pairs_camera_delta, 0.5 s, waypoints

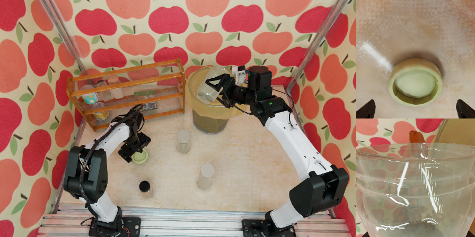R 130 -113 763, -73 -28 63, 45 50 74, 78. L -188 157 946, 4 55 83, 65 -65 40, 95. Camera 919, -2 -57 -82

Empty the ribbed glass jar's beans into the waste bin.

R: position x=-11 y=-21 z=-55 rotation rx=-15.4 ry=-14.2 rz=+5.0 grip=-17 | L: position x=-1 y=-16 z=-51 rotation rx=+12.4 ry=+13.3 rz=+17.8 grip=+1
